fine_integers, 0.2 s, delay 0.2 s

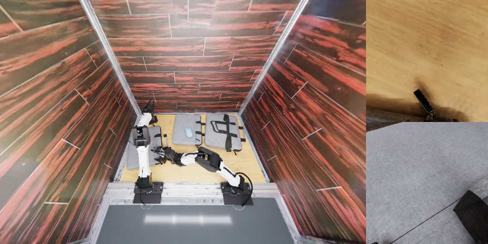R 233 275 39, 32 85 -42, 93 -36 0, 82. L 564 375 66, 37 14 -92, 37 -93 0, 31. Camera -118 52 907, 63 1 -78, 1 -100 -1
23288,27543,3948,-18356,-12669,-11749,8167,56405,37495,6618,-29535,-5637,-6109,3084

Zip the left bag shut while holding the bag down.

22791,26292,1276,-18693,-12894,-11410,8240,56378,38547,3998,-27311,-11040,-5833,3044
